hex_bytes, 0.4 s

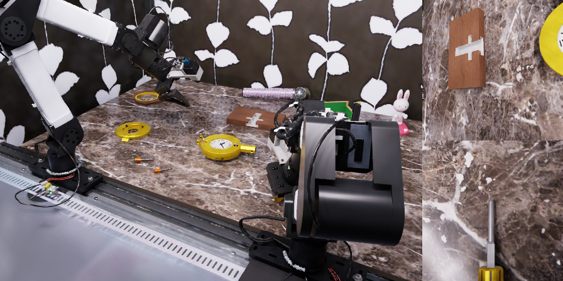R 150 490 665, -16 84 52, 96 1 28, 32. L -61 379 982, 70 68 22, -34 59 -74, 79. Camera 527, -1 48 88, 100 1 0

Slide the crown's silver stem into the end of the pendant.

7D47FB884800800800A7D80080080080080080026F
